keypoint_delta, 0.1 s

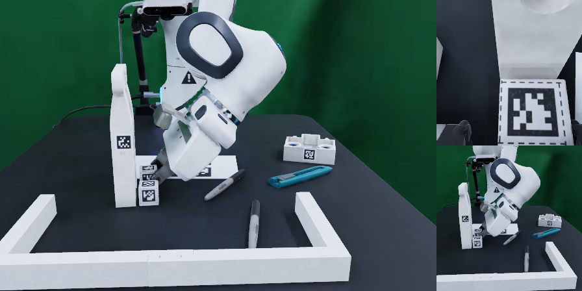R -100 251 657, -70 71 -13, -19 0 98, 42. Camera 279, 0 30 95, 100 -1 0

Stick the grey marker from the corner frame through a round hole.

R534455497500508510513509521
